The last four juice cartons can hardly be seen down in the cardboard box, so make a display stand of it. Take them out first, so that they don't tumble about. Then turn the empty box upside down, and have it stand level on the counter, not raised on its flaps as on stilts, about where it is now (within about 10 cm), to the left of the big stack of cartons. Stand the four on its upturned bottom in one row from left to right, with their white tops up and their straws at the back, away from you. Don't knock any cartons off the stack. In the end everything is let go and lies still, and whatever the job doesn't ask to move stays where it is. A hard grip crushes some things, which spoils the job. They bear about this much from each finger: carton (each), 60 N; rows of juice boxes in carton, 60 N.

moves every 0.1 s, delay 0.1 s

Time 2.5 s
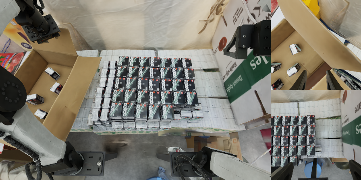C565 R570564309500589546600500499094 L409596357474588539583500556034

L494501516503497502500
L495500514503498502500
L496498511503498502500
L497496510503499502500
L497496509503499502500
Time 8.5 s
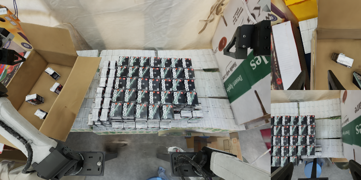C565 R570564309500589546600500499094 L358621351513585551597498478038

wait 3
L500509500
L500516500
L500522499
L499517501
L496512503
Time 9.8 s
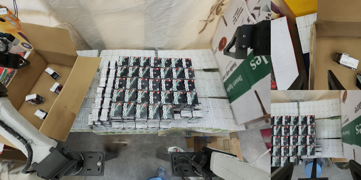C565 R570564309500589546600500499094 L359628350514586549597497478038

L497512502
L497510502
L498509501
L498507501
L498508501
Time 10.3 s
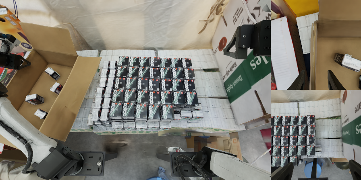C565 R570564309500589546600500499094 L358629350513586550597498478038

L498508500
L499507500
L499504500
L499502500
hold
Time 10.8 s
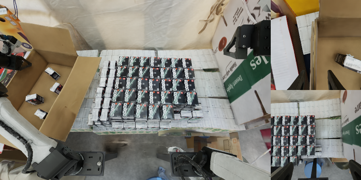C565 R570564309500589546600500499094 L358631351513585550597498478038

hold
hold
L500501499500500500461
L500501499500500500461
L500501499500500500484
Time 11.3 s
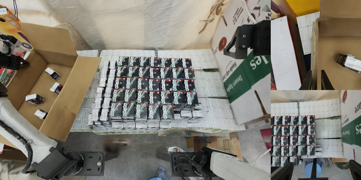C565 R570564309500589546600500499094 L357631351512585551598500478009

L502500499500500499491
L502500499500500499491
L502500499500500499491
L502501499
L501500499
L502500499
L502501499
L502500499
L502500499
L502500499
L501500499
L498500496500498499491
L496500493500497499491
L491500488500494499491
L486500483499491499491
L481500478499488499492
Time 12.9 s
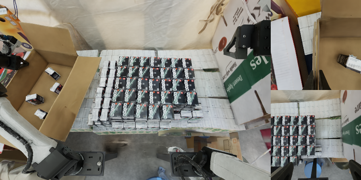C565 R570564309500589546600500499094 L357631351511585552598501478009

L477500474498486498492
L477500474497486498492
L473499472496485498492
L475499470495486499492
L477499469495486499492
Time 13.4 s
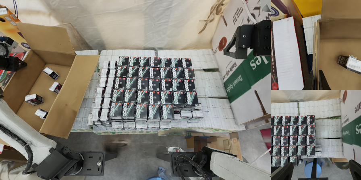C565 R570564309500589546600500499094 L354631350508582556599501484009

L480499470494487499492
L481499470494488498492
L481499469493487498492
L481499468493487498492
L481499468493487498492
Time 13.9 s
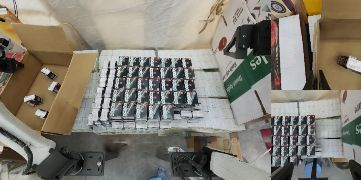C565 R570564309500589546600500499094 L351631348506582558599501489009

L483499469493488498492
L485499470493489498492
L487499472492490498492
L489499473492491498492
L489499474492491498492
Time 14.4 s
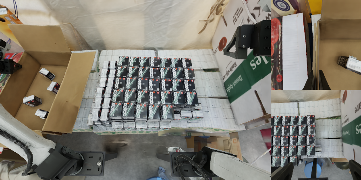C565 R570564309500589546600500499094 L350631347504581558600501492009

L489499474492491498492
L491499475493492498492
L496499480493494498492
L502500487495497498492
L508500496496500498492
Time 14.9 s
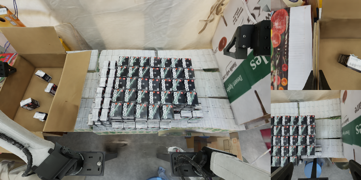C565 R570564309500589546600500499094 L345631341499584555600501500009

L511499500498501497492
L511499501498501497492
L511499502499502497492
L510499502499502497492
L510499503499502497492
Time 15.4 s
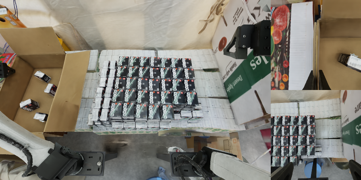C565 R570564309500589546600500499094 L344631339498585553600501501009

L510499503500502498492
L509499503
L507500503
L506500503
L506499503
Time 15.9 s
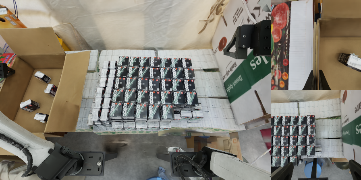C565 R570564309500589546600500499094 L344631338498586552600501502009

L506500503
L503500503501502498520
L501500504501502498520
L499499505502502499521
L491495511505501503506
L489487513506501504500
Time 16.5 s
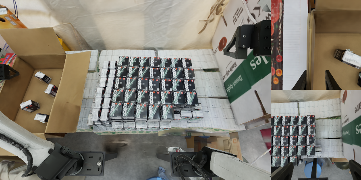C565 R570564309500589546600500499094 L348632336503588547600495502033

L487479514507501505500
L495464517507498505500
L501451521508495507500
L513448525508490508500
L522446529509487509500
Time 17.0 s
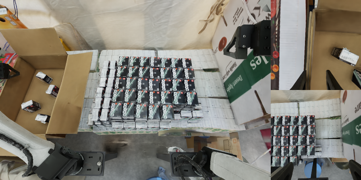C565 R570564309500589546600500499094 L352628334504590543599492508033

L525450532511485510500
L520455536512483511500
L510460536513480514500
L500460538514478516500
L499457539515477517500
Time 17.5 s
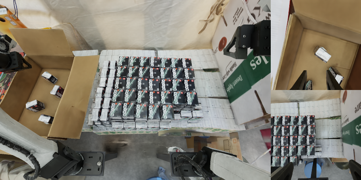C565 R570564309500589546600500499094 L375619337500593537596490524033

L500453542516477517500
L502452541517477516500
L503453543517477516500
L505455543517477515500
L503459542517478514500
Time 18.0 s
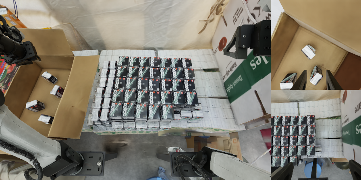C565 R570564309500589546600500499094 L388612342486593533589498545033

L504461545516479513500
L505460549516478512500
L496460548518482512500
L496467553518483511500
L498481554514483509500
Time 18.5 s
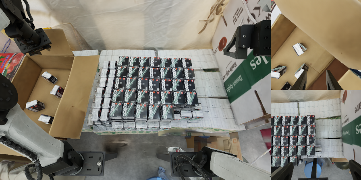C565 R570564309500589546600500499094 L400604349475592531580502560033

L496492558513481508506
L496501560513481508506
L490510553512480507513
L483514549512478507510
L480517543512476507517
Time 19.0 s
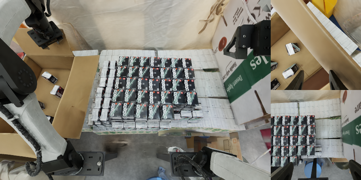C565 R570564309500589546600500499094 L404608359467592522566506575048

L482521539513474506512
L484524532512473506515
L485526528512471506510
L485525523512471505509
L485524520512472505500
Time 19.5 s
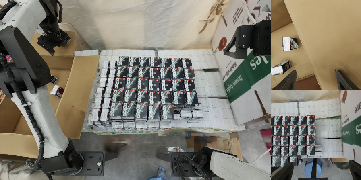C565 R570564309500589546600500499094 L403619360461592508540509591071

L485517520512479506500
L485515520512482506500
L486514521512484506500
L486515521511485505500
L486515522510488505500
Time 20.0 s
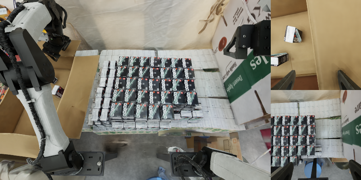C565 R570564309500589546600500499094 L402623357461592500518508598072

L486515522510490505493
L485514522510491506493
L486515521510491505500
L485515521509492505500
L486516522508492505473
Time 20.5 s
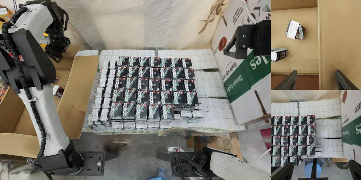C565 R570564309500589546600500499094 L402625356462592497508507599066

L486517523508492506473
L487515522507495506465
L486513520507496506479
L486511520506498506489
L486510520506499506500
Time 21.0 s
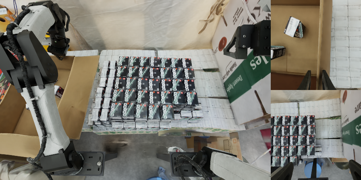C565 R570564309500589546600500499094 L402627357462592496502506600019

L486510520506499506500
L486510520506499506500
L488509520507499505492
L490504518507500504492
L492500515507500503500
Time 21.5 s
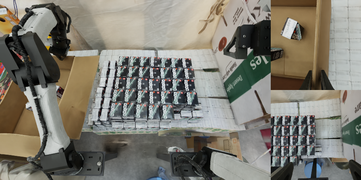C565 R570564309500589546600500499094 L401630358459591495502506600012

L493500513506500503500
L493500513506500503500
L493500513506500503500
L494500512505500502500
L495500511505500501500
L497500510505500500500
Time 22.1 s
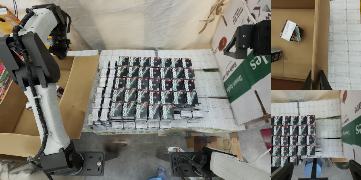C565 R570564309500589546600500499094 L400630359457590496502506600012

L499499509505500500500
L501499507504500500500
L503499504
L504499502
L505500500
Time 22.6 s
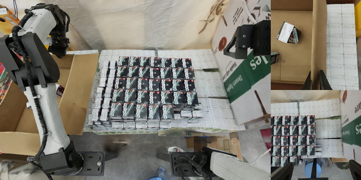C565 R570564309500589546600500499094 L398630361456590499501501600012

L504499500
L503500500
L503500499
L502500499
L502500499
L502499499
L502499499
L502499499
L502499499
L502499499
L502498499
L502498499
L502498499
L502498499
L502498499
L501498499
L502498499
L501498499500500499518
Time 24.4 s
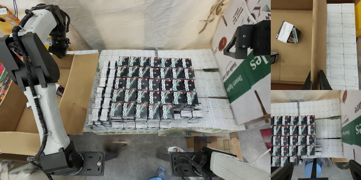C565 R570564309500589546600500499094 L398630361456590499501501600012

L501497499500500499518
L500488498499500500510
L498480497
L493467490
L488460483
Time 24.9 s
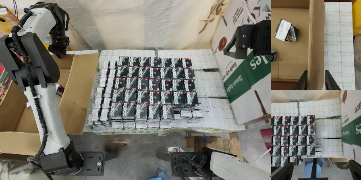C565 R570564309500589546600500499094 L399627363458591503501498600029

L480470468496500501493
L473474460497501502493
L465481454
L469486470500501503500
L467490473500501504494
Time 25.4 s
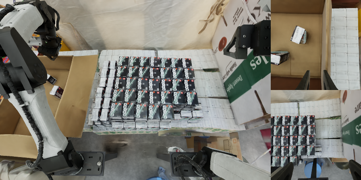C565 R570564309500589546600500499094 L393621349460592498500502600023

L468493476501502504494
L468495468501503503500
L472490477502502503500
L470488478503502504494
L469489478503503504494
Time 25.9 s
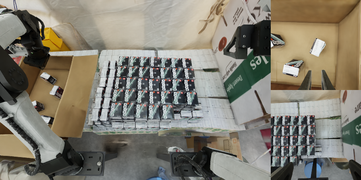C565 R570564309500589546600500499094 L384622338459591498500502600015

L469493469501503503500
L473492476501502503500
L471491477502503503500
L471492476502504503500
L469494469501504503500
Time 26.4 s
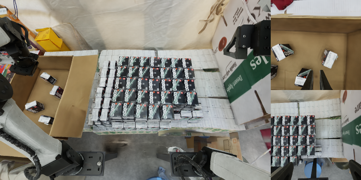C565 R570564309500589546600500499094 L377623327460592499501502600012

L473493477501502503500
L473500481501502503495
L473508483502503503495
L478510484501503502500
L474513485501502503500
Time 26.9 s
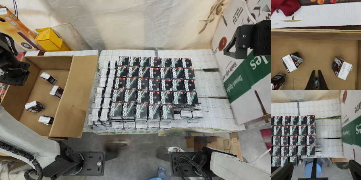C565 R570564309500589546600500499094 L369627316461592498501502600004

L471513492502502504500
L471512496502503504500
L470510497501502503500
L471509498
L473510499
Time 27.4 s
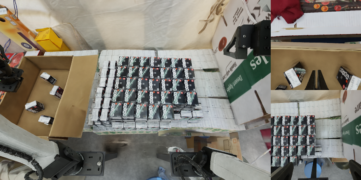C565 R570564309500589546600500499094 L361629314458591502502499600004

L472508501
L470504503
L469503503
L470504501
L475505500
